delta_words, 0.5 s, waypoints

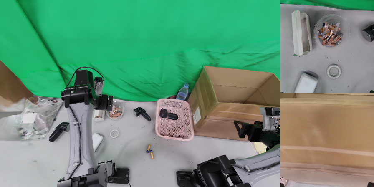R 487 508 243, 2 53 85, 100 1 -3, 92. L -188 516 345, 1 89 46, 100 0 -3, 92. Camera 817, 1 78 63, 100 -1 0

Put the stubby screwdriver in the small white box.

L left 2 down 44 away 28 tipnear 5 cw 11 tipleft 2 close 77
